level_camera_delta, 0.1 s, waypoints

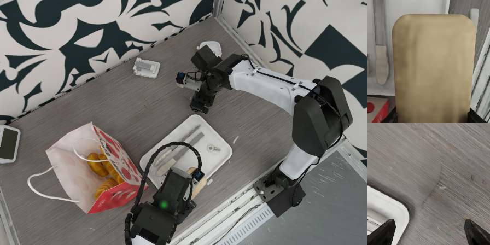R 53 686 324, -29 95 7, 34 3 94, 91. L -15 661 -19, 20 96 18, 73 -3 -69, 61. Camera 756, 0 95 32, 100 0 0

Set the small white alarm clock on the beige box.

R506490536505521502501 L519504540506504497495
